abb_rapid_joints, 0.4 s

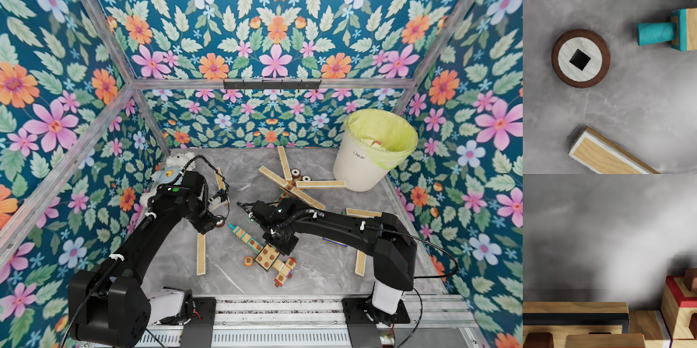R joints 59 109 86 -66 -1 96, 181 -3 87, -4 0 -100, -60 -80 3, 30. L joints -8 78 60 -60 7 38, 262 253 135, 19 -13 -97, -71 -70 -5, 58. Camera -46 62 799, 62 0 -78, 0 -100 0
T_ROB_R: MoveAbsJ [58.7,108.9,85.6,-66.5,-1.3,95.8], vmax, fine, tool0;
T_ROB_R: g_MoveTo 30.1;
T_ROB_L: MoveAbsJ [-7.6,77.7,60.4,-60.2,6.6,37.6], vmax, fine, tool0;
T_ROB_L: g_MoveTo 58.5;

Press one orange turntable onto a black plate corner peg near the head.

T_ROB_R: MoveAbsJ [60.1,107.6,83.3,-64.7,0.2,99.8], vmax, fine, tool0;
T_ROB_R: g_MoveTo 0.0;
T_ROB_L: MoveAbsJ [-7.7,77.6,60.2,-59.4,7.1,37.8], vmax, fine, tool0;
T_ROB_L: g_MoveTo 59.5;
